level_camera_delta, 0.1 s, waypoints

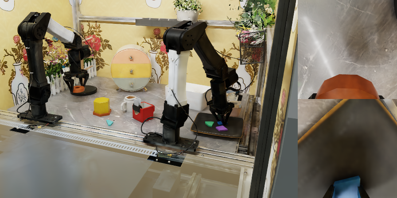R 315 503 1101, 21 97 11, 50 -1 -87, 29. L -370 444 1384, 0 100 0, 63 0 78, 68. Camera 528, 0 34 94, 100 0 0

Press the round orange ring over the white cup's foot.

R439446530499493506493 L500500500500501500489
